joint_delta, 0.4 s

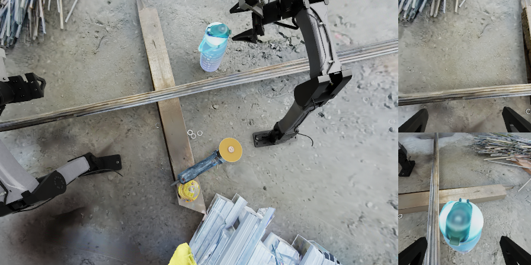R joints 5 110 114 -75 -59 -69, 393 -218 311, 9 87 -48, 99 -10 0, 92. L joints 13 78 104 -87 8 10, 273 442 340, 49 -1 -87, 2 -100 2, 92. Camera 8 -6 972, 7 -6 -100, -16 -99 5

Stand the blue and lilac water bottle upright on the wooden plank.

R508535485490489419500
